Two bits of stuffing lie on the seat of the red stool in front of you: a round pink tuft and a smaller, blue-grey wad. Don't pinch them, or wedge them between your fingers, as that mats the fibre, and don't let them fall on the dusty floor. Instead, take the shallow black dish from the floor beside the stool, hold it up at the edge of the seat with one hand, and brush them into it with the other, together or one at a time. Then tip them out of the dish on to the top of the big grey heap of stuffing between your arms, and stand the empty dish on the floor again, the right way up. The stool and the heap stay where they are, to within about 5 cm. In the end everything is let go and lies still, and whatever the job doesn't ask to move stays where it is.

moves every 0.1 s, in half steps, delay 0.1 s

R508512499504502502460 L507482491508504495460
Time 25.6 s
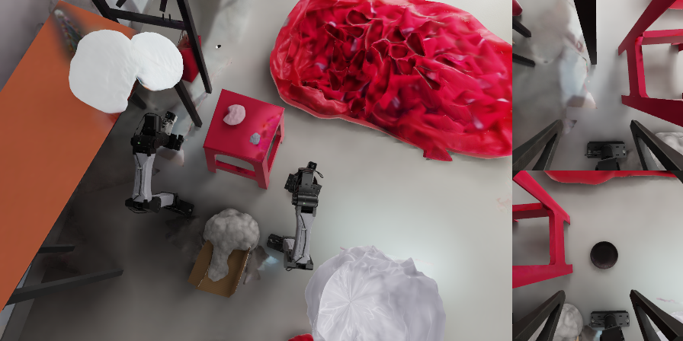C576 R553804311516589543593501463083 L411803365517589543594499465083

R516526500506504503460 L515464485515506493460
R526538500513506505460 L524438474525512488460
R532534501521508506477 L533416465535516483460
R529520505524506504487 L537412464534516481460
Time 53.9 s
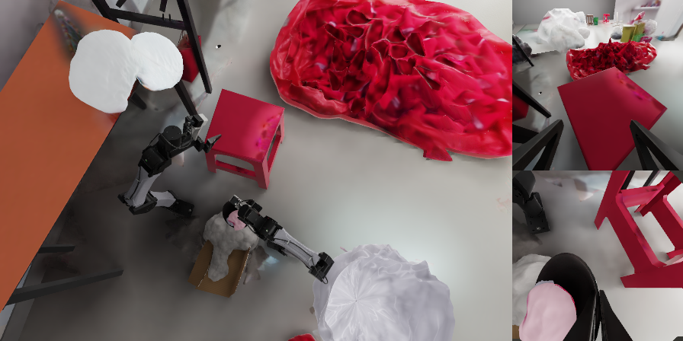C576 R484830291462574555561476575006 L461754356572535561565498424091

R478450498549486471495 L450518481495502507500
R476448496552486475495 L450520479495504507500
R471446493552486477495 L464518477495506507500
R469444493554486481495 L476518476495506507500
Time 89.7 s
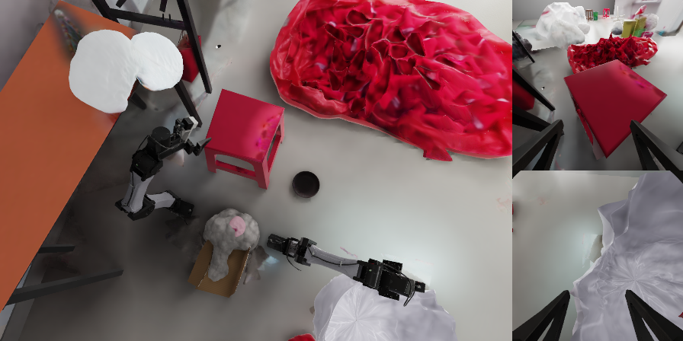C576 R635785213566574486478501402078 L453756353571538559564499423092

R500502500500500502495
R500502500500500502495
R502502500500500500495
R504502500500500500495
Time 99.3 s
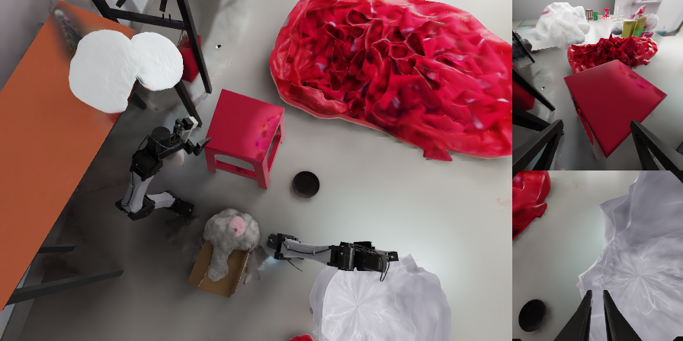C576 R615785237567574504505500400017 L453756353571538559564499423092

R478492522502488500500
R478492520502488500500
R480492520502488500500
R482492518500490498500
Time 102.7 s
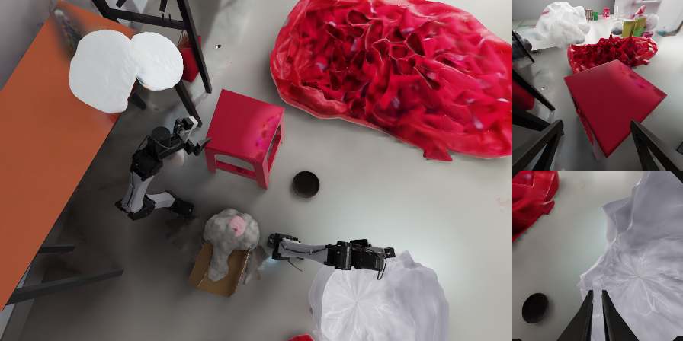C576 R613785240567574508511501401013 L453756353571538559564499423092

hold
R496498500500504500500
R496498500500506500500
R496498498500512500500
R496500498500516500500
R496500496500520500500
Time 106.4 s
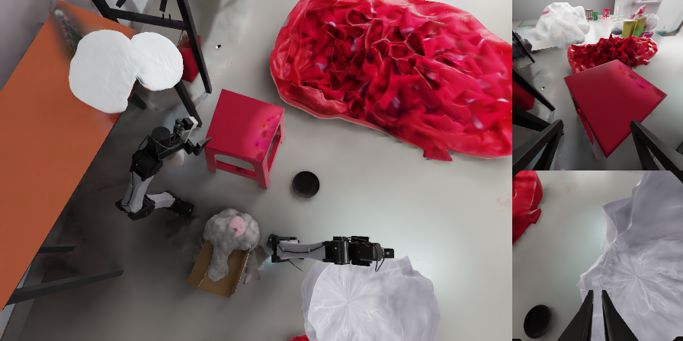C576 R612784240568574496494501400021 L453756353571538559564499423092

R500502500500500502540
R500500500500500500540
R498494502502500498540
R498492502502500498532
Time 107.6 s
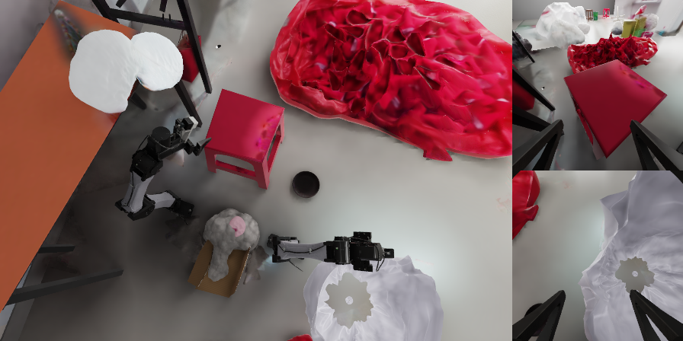C576 R612785239566575496494500400092 L453756353571538559564499423092

R506410501498500456500
R508396499497500450500
R508392503497500446500
R513386505497500444500
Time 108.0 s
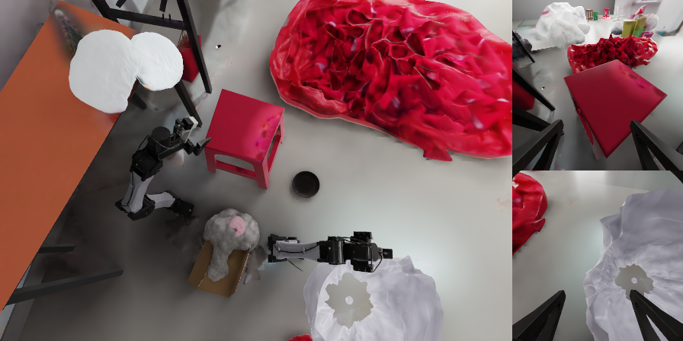C576 R611776239577563495494501400092 L453756353571538559564499423092

R517380510494500442500
R519376514496500442500
R517398510498502454500
R510422501499504466500
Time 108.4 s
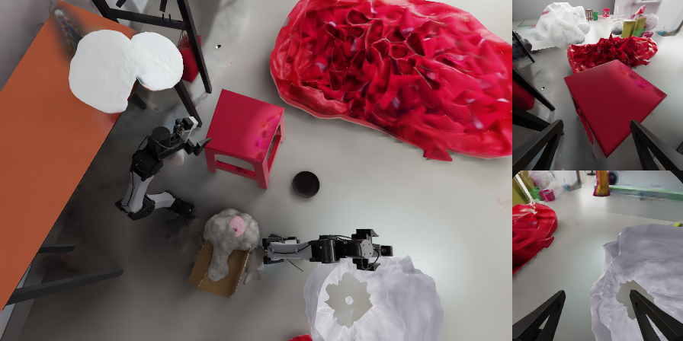C576 R614763242589546496496499400092 L453756353571538559564499423092

R506444495500506476500
R504456496502504480500
R502460498502504482500
R502462500502502484500
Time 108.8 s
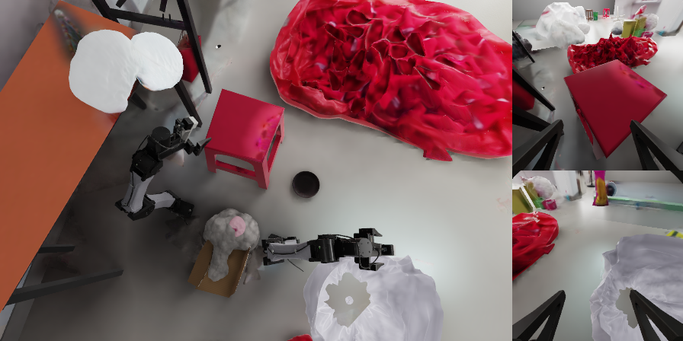C576 R614761242591542495495499400092 L453756353571538559564499423092

R500468500503502486500
R498476500501500490500
R498486500501500494500
R498494500
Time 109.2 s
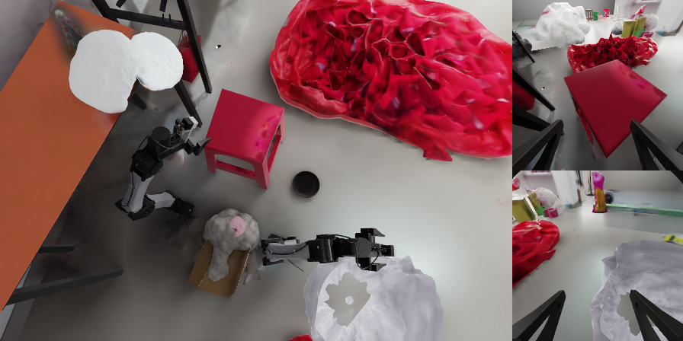C576 R614757242593537494494500400092 L453756353571538559564499423092

hold
hold
hold
hold
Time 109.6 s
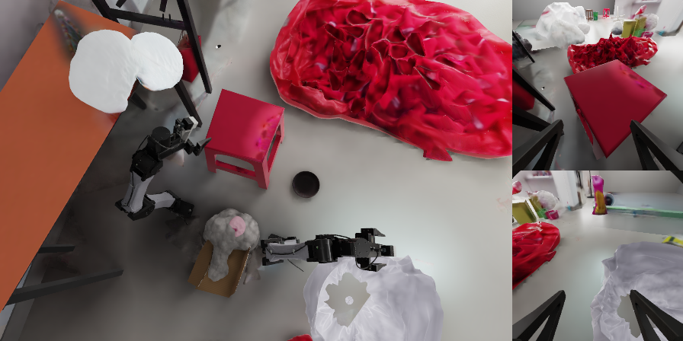C576 R614757242593536494494500400092 L453756353571538559564499423092

hold
hold
hold
hold
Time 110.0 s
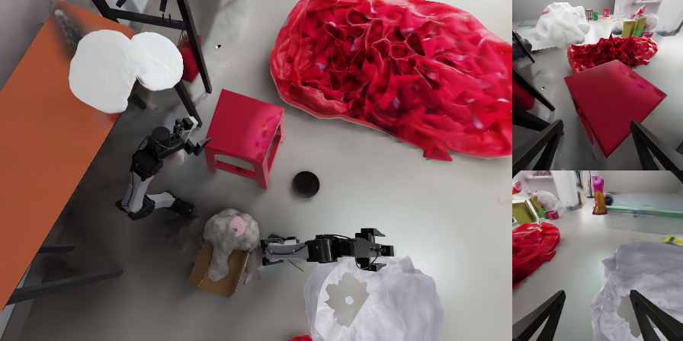C576 R614757242593536494494500400092 L453756353571538559564499423092

hold
hold
hold
hold
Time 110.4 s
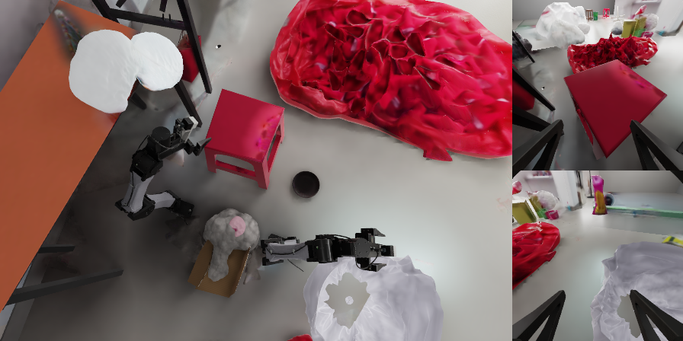C576 R614757242593536494494500400092 L453756353571538559564499423092

hold
hold
hold
hold
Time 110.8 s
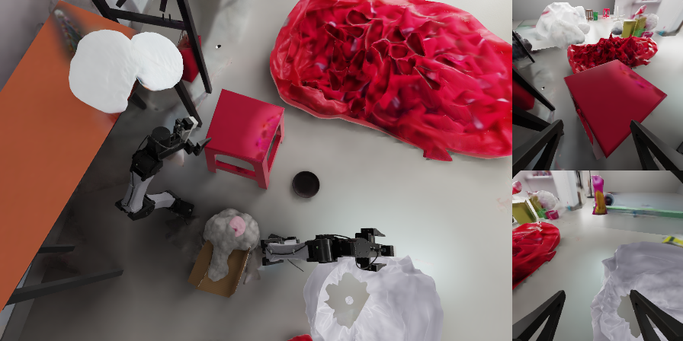C576 R614757242593536494494500400092 L453756353571538559564499423092

done
